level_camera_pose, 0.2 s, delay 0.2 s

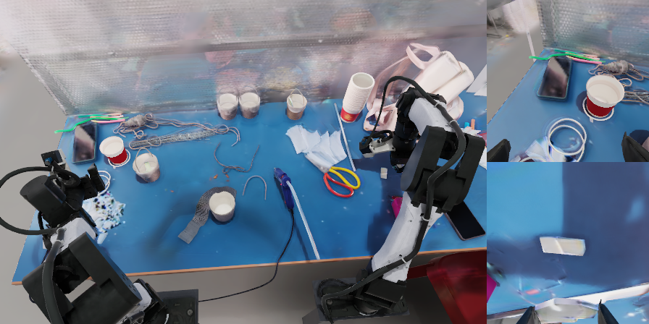R 461 768 488, 23 97 -8, 20 3 98, 47. L -453 674 405, -31 37 88, 94 -1 33, 88. Camera 828, -1 84 54, 100 1 0
R615692372523597492520503598047 L387669351469537588594499533088

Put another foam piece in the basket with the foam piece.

R602685379507600494551501586044 L387669351469537588594499533087
